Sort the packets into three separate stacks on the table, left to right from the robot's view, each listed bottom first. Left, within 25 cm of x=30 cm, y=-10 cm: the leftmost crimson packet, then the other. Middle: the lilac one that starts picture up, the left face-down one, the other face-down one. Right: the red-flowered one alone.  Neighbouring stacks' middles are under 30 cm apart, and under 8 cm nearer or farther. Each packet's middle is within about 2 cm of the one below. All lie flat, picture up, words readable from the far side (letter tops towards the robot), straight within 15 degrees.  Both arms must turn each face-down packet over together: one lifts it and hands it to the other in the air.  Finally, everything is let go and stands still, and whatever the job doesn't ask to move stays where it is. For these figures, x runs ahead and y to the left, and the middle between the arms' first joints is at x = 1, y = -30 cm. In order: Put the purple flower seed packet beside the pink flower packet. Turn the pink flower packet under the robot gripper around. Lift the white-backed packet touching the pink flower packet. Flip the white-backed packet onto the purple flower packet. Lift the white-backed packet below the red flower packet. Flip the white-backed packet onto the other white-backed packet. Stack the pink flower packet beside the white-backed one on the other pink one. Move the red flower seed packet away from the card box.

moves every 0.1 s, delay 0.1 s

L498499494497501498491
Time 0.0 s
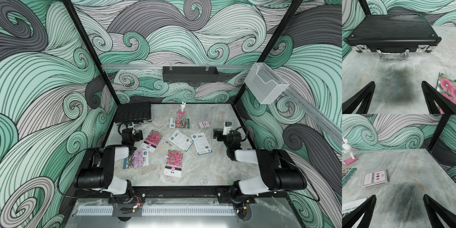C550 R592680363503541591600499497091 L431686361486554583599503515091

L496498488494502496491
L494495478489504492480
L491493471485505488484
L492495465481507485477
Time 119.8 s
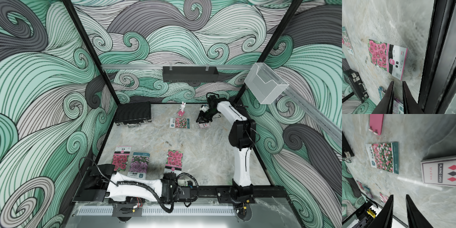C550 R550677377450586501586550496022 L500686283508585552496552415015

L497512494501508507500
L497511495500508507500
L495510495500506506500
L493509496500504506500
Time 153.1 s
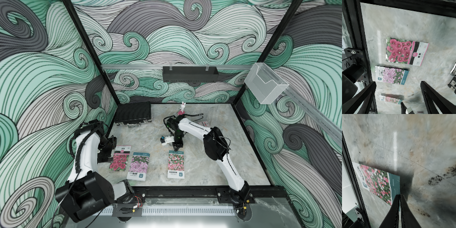C550 R508693326489590458494541591001 L415663310500600499487501599087

R501499496
R500498497
R500498498
R500497499
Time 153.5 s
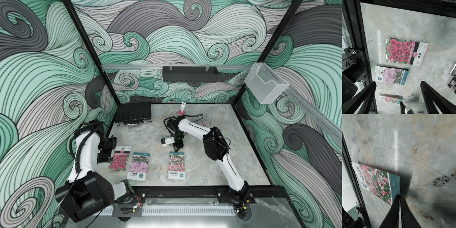C550 R509694325490590457494542590001 L415663310500600499487501599087

R499497500
R499497500
R499497500
R499497500
R499497500
R499497500
R499497500500500500508
R499497500500500500508
R500497500500500500507
R499497500
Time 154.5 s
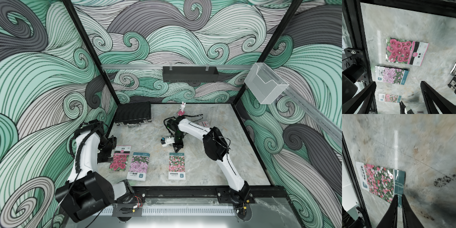C550 R509694325490590457494543590006 L415663310500600499487501599087

R499497501
R499498501
R501489507
R504481512
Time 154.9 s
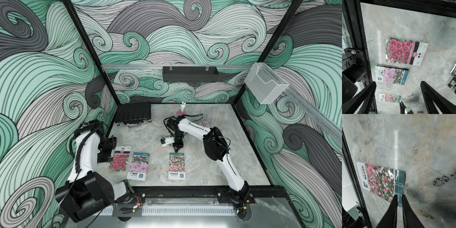C550 R509693325490590457494542590007 L415663310500600499487501599087

R513473517502506497513
R525474517503512492513
R539481515504519488520
R542479515507523487513
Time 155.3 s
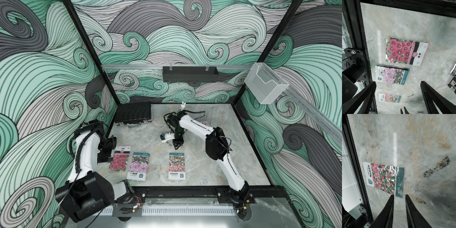C550 R510685329488591460497540592023 L415663310500600499487501599087

R542479513510525487519
R539483515512525488513
R537489517512526489517
R537493520512527490511
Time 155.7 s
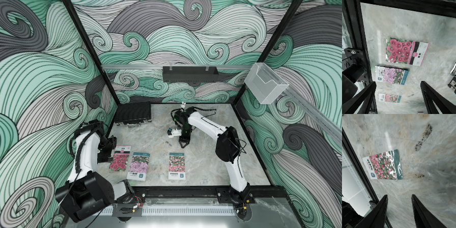C550 R521676330490594468521533592047 L415663310500600499487501599087

R537494521513528491515
R537494522514528491510
R536494521514528492512
R535494522514528493508
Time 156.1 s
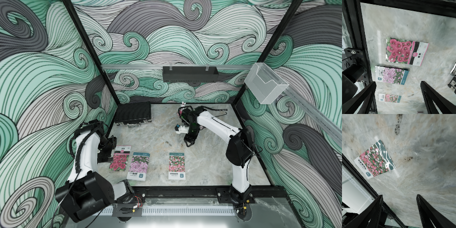C550 R532672332491597479545522586065 L415663310500600499487501599087

R536496522514528494511
R536497522514528494507
R536498522515528495508
R536498522515529496505
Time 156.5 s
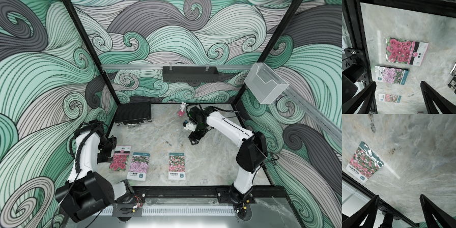C550 R542669335493599491566512574078 L415663310500600499487501599087

R536499522515529497507
R536499523516529498505
R536501524516529499505
R536501524516528499500
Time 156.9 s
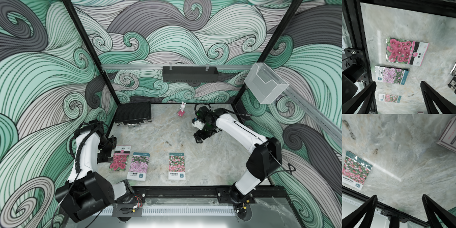C550 R552667336494600502583504556087 L415663310500600499487501599087

R536501525516528500500
R536501525517528501500
R536502524517528502500
R536502525517528502500
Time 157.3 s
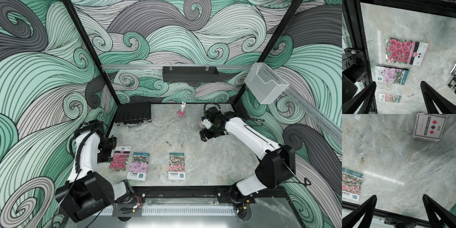C550 R562667339495599514594500534088 L415663310500600499487501599087

R534501525517527503500
R532501525516525503500
R519500521512515501500
R508498518509506498500
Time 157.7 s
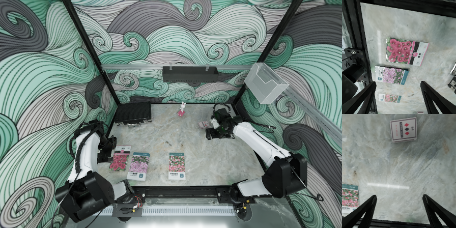C550 R571667342496597525599501512088 L415663310500600499487501599087

R496496513505496495500
R491494510503490493500
R485491508501484492500
R483493507498480491500
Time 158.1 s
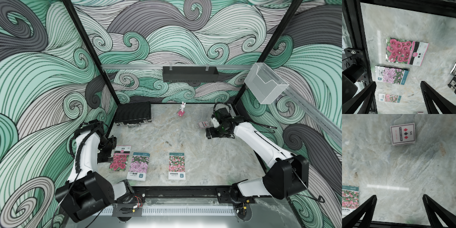C550 R569665342496596527599500516088 L415663310500600499487501599087

R484497504496478489500
R485499502495477489500
R485500500495477489500
R485500500496476490500
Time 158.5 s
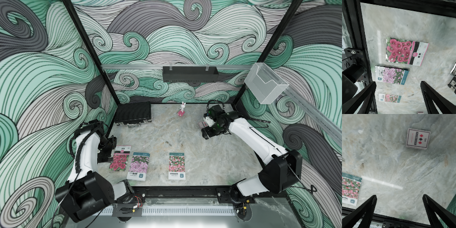C550 R562662342495597522592496538088 L415663310500600499487501599087

R484502500496476491500
R484503500495476491500
R483504501495476492500
R482505501495475492500
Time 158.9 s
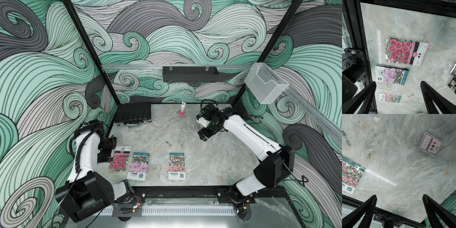C550 R555660340496599516580493560088 L415663310500600499487501599087

R482507500495475493500
R482507500495475494500
R481508500494475495500
R480509500494475495500
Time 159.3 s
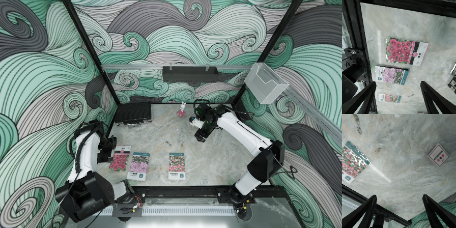C550 R549659339498599510562493579088 L415663310500600499487501599087

R486509501495481496500
R488511501496483497500
R490510501496485497500
R488510502497486498500
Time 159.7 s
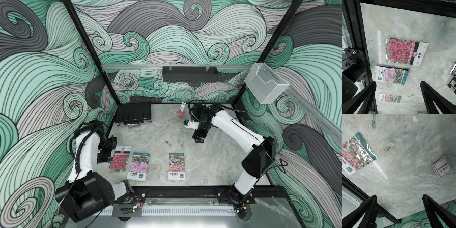C550 R545660337499600505544496589088 L415663310500600499487501599087

R489510503497488498500
R490511503497489498500
R491510504497490498500
R490510503497490498500
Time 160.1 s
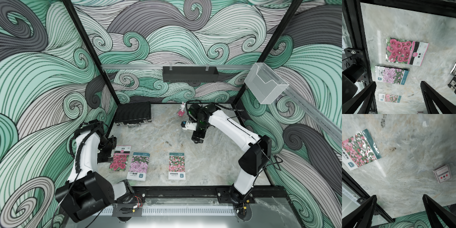C550 R541660337499600502533499594088 L415663310500600499487501599087

R490511503497490498500
R493511503498492499500
R496510504499495499500
R498510505
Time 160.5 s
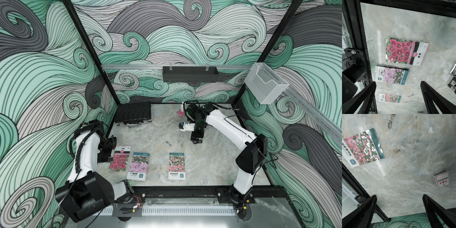C550 R539660336499600499525501597088 L415663310500600499487501599087

R499510505
R499509505
R499509505
R499509505
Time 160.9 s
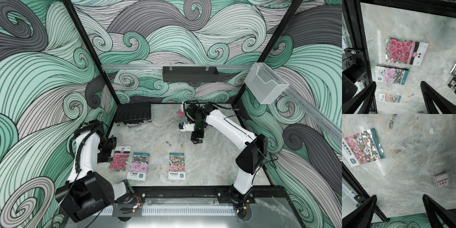C550 R539661336499600499523501597088 L415663310500600499487501599087

R499508505
R499505504
R500502503
R501501502
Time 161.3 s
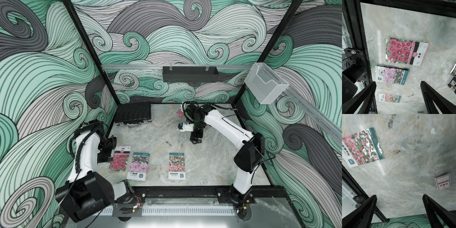C550 R538663337499600499523502597088 L415663310500600499487501599087

hold
R502501500
hold
hold
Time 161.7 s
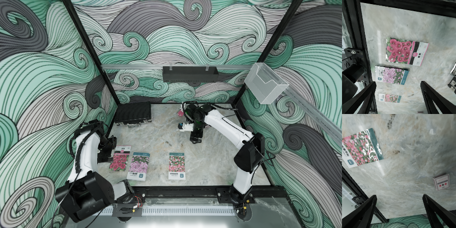C550 R538663338499600499523501597088 L415663310500600499487501599087

hold
hold
hold
hold
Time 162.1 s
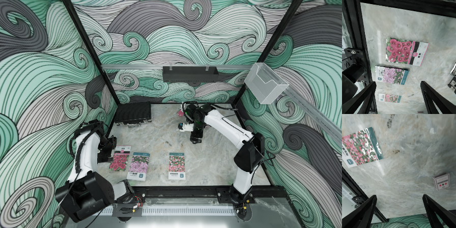C550 R539663338500600499523501597088 L415663310500600499487501599087

hold
hold
hold
hold
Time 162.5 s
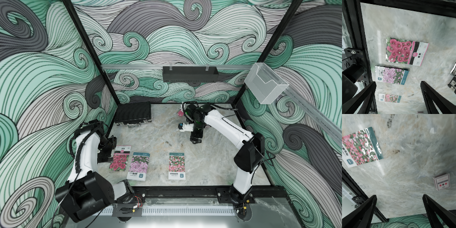C550 R539663337500600499523501597088 L415663310500600499487501599087

hold
hold
hold
hold
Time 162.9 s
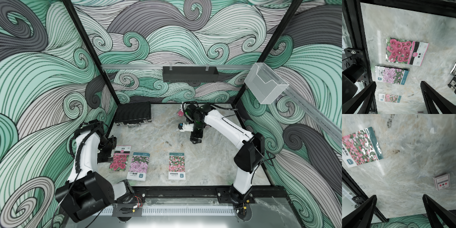C550 R539663337500600499523501597088 L415663310500600499487501599087

done
